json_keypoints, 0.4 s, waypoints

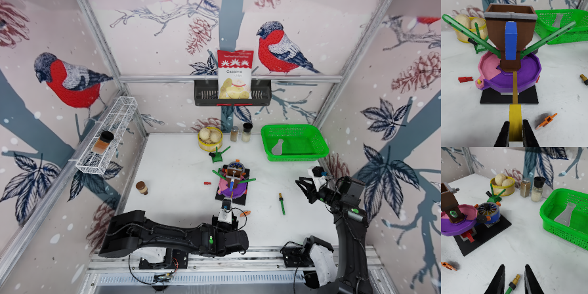R 248 -276 228, 76 52 -38, 57 -82 1, 21. L 159 30 148, 88 -24 -40, -24 -97 6, 13. Camera -127 74 901, 65 -1 -76, -1 -100 1
{"right": {"points": [156.1, -339.0, 273.2, 236.1, -259.2, 228.0, 259.4, -292.8, 228.3]}, "left": {"points": [53.2, 59.2, 196.4, 155.3, 14.5, 149.1, 163.2, 46.1, 147.3]}}

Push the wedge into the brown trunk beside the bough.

{"right": {"points": [156.1, -339.1, 273.1, 236.3, -259.5, 228.1, 259.1, -292.2, 228.5]}, "left": {"points": [68.4, 57.4, 196.2, 174.4, 22.2, 151.2, 178.9, 41.6, 151.0]}}
